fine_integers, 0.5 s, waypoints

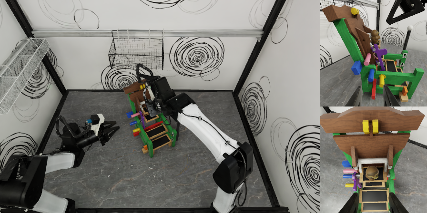R 399 -32 277, 62 32 -71, 45 -89 -1, 44. L 346 144 190, 55 -83 -5, -83 -55 1, 33. Camera -125 -53 897, 64 -1 -77, -1 -100 1
39946,-3245,27683,-26777,-6299,-10941,4359,34611,14399,18999,16720,-8876,15867,3281

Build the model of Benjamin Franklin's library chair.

44529,-11338,31145,-25520,433,-8069,4404,34607,14398,18989,16728,-8870,15853,3378
